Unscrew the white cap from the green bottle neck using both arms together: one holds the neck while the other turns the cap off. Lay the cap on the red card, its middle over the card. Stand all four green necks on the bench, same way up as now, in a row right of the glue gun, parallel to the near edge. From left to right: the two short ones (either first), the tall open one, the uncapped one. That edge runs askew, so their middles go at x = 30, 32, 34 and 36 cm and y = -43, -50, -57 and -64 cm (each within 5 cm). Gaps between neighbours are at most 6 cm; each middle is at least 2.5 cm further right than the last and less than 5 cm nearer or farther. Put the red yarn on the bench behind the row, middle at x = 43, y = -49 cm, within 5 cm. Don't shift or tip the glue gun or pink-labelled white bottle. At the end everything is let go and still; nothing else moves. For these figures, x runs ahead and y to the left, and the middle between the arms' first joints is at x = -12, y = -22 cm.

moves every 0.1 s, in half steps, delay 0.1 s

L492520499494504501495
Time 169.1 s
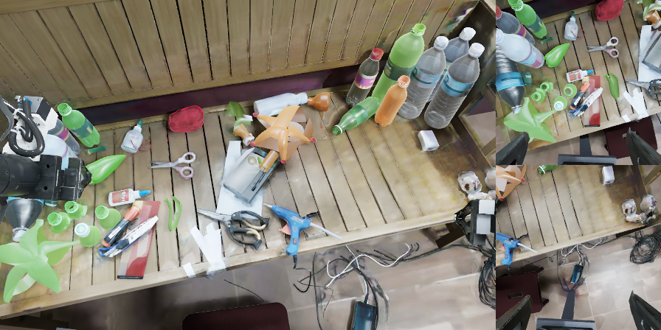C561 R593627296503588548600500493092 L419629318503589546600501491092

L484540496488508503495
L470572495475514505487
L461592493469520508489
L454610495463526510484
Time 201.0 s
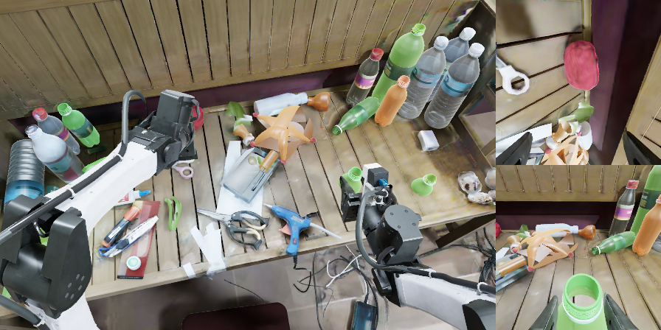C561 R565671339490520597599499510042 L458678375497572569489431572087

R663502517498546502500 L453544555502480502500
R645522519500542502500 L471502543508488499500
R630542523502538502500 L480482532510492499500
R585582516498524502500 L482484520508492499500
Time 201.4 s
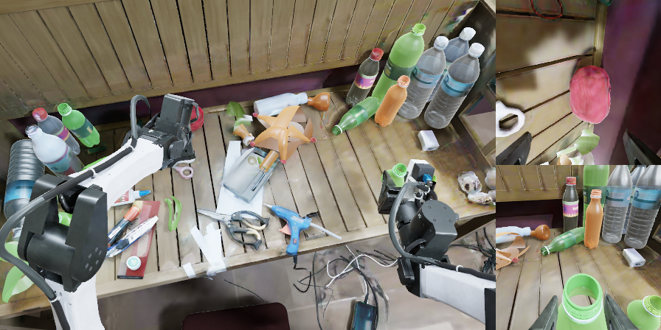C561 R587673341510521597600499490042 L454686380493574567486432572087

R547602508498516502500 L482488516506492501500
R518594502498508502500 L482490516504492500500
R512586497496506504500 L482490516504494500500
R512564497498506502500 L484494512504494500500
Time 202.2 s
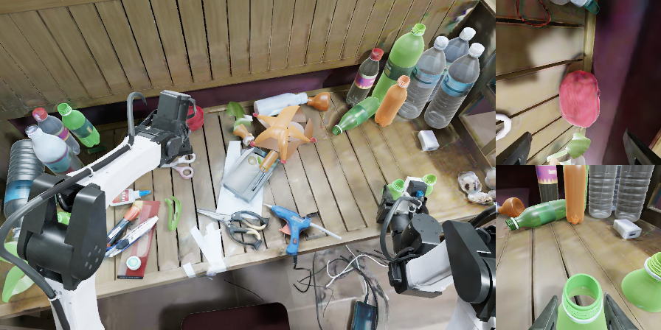C561 R593695342516522596599499484042 L452684382490571569484430570087

R512504501502506502500
R512504501500506502500
R512504501500506502500
R512504501500506502500
R510506499
R506504499
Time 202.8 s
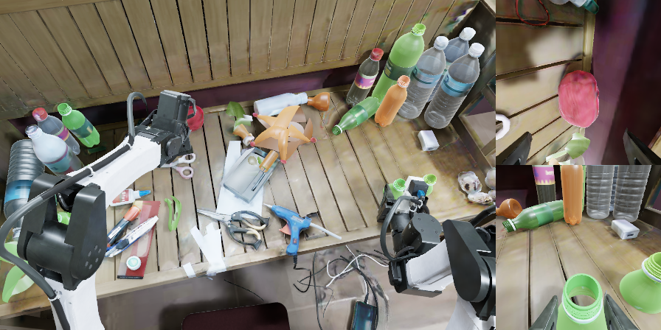C561 R594695343517521596598500482042 L452684382490571570484430570087

R504504498
R502504498
R502504498
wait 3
R500502498500500500518 L498520504
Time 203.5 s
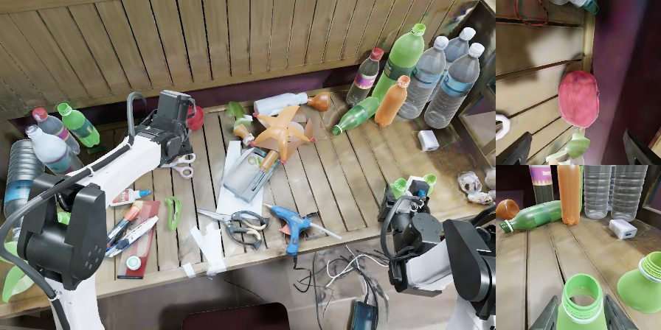C561 R595695343518521596598500482042 L452684382490571570484430569087

R500502498500500500518 L495536509498498500500
R498500500500500500510 L490558513494498499500
R496494502 L488568513492498499500
R495478493 L490558519
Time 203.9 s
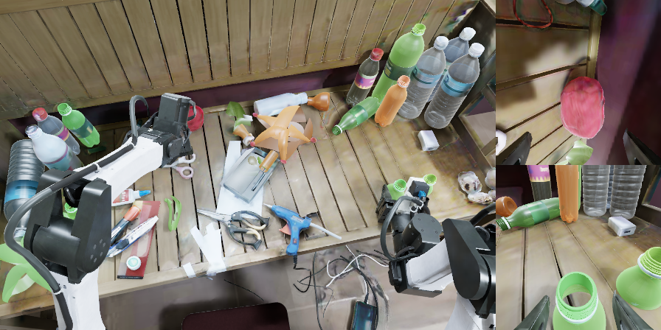C561 R595696342519522596598500481058 L451689384489572569483430570087

R492460485 L495546524
R489424473 L499530528
R488388466506498499500 L499532528
R475360459508494499500 L497534526492502499500
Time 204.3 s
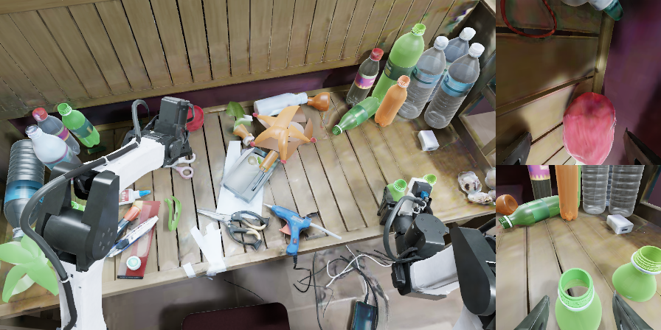C561 R595690339519526595598500481058 L449695389489570570481429568087

R461352453508492499500 L497536524488504499500
R416382460504478502506 L496538518486504498500
R371418469500464504506 L496538514484504498500
R342460473491456507507 L499536508480506498500
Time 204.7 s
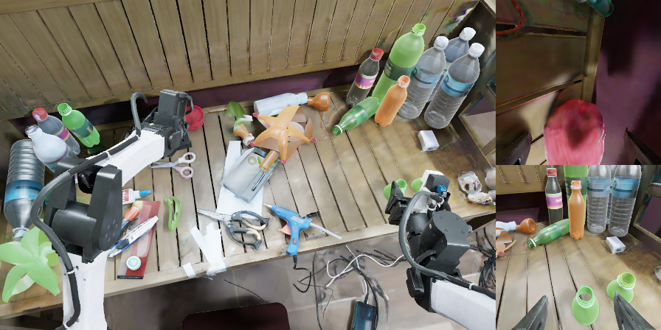C561 R588672333513527595599500486062 L448695394489571570480430568087

R336468477489452509505 L499536506480506498500
R333460482493450511507 L500534502480506496500
R332446488497450512505 L502532498480504496500
R328442488496448514507 L503530494480504496495
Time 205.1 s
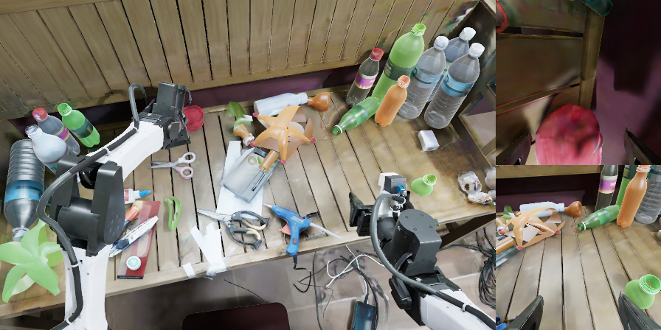C561 R559671328486539591599503514072 L447696396490576564479436574087

R329446484494448515505 L503528492482504496495
R327446482492448515507 L503522492484504496492
R325452480490448517505 L503516492486502496495
R325464480488448515507 L503514494488502497500
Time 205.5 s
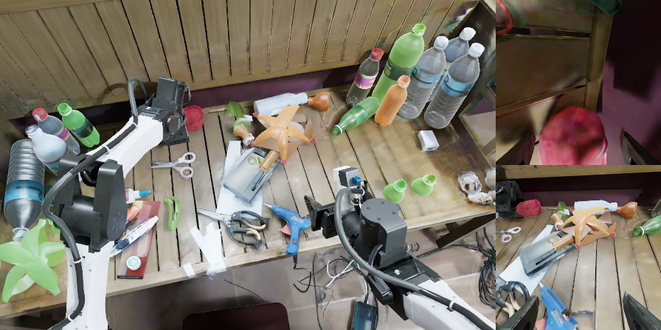C561 R533666325462544581592510538081 L447697395492580559480441578078

R325470478486448514505 L502512496492502497500
R342482492488456513505 L502512496
R358494506491464511500 L502512496
R398506514493476509500 L502512496
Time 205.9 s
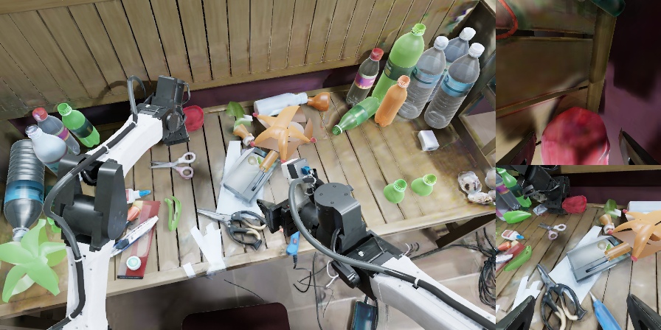C561 R508665326443547568581517556088 L447697395492581558479442579078

R426510515495484505500 L502512496
R455498507499490506500 L502512496
R466484500503492506500 L504510496
R474478495503492506500 L502510496
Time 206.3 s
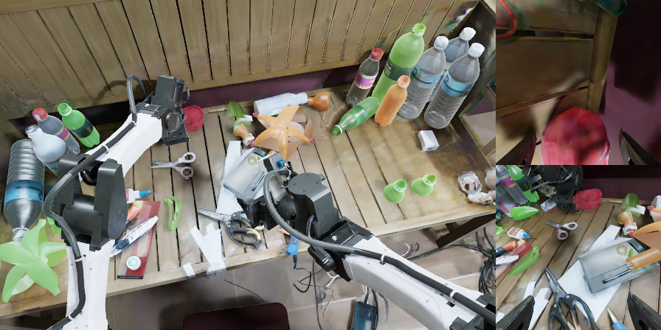C561 R502669328441549564579519558088 L447697395493582557479443579078

R476478495503492506500 L502510496
R476480495504492504500 L502510496
R477480493504492504500 L502510496
R481484494502492504500 L502510496
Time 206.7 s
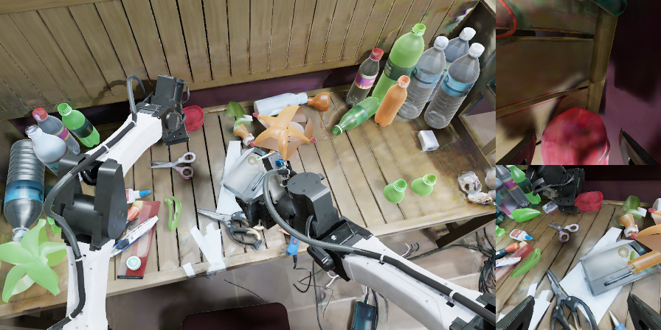C561 R501667328440548564578520559088 L447697395493582557479443579078

R489492495502494502500 L502510496
R494496497 L502510498
L500510498
L500510496
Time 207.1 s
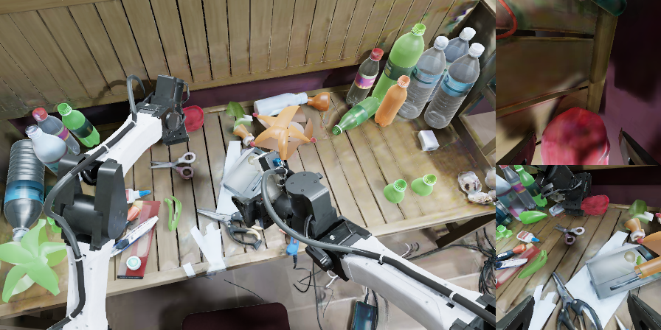C561 R499666328438547563577521561088 L447697395493582557479443579078

L500510496
L500510496
L500510496498500502495
L500512496498500502495
L500510496498500500492
L500508496498500502492
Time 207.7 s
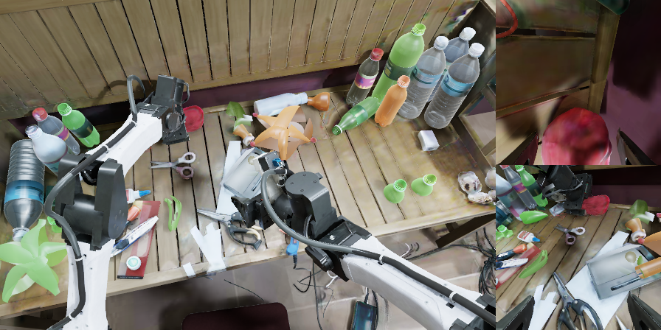C561 R499666328438547563577521561088 L447697395493582557479443580072

L501492492498500502492
L502476486500500502492
L505452478502500502492
L508430469502500500492
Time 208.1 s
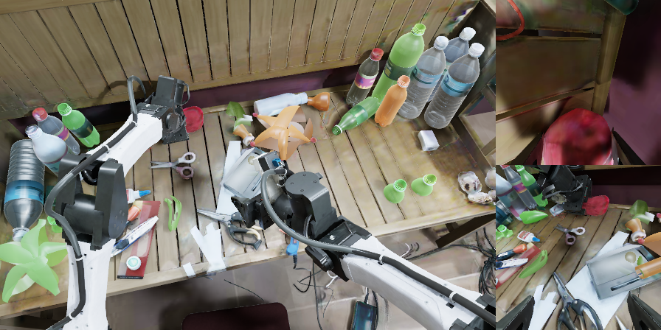C561 R499666328438547563577521561088 L447699394494583555479445581058

L509398455504504500492
L512372449508508501492
L531358443514522500495
L549344443521534496495
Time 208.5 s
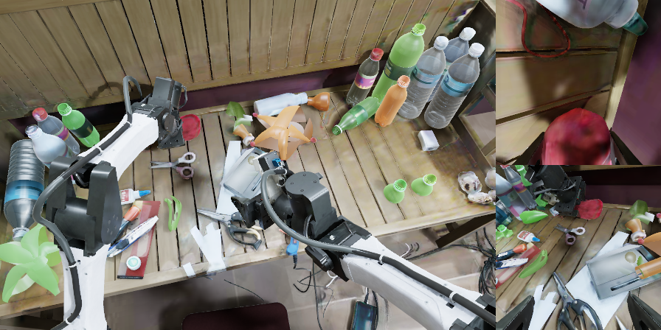C561 R499666328438547563577521561088 L446694384493587548481451585057

L564362439521550496506
L571388440519558496500
L575416440517564496500
L577428441517568496500
